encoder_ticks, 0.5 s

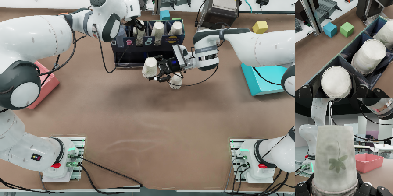R joints 22 31 17 -116 102 108 -149, 374 64 240, -29 96 0, 96 29 0, 74. L joints -18 19 -14 -109 -6 160 15, 636 111 273, 41 -38 -83, -68 -73 0, 65. Camera -34 79 1033, 32 -2 -95, 0 -100 2
2297,2398,2238,733,3210,3275,350,74,1839,2267,1887,809,1984,3867,2221,65

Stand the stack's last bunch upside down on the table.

2297,2398,2238,733,3210,3275,350,34,1822,2179,1890,853,2002,3707,2172,87
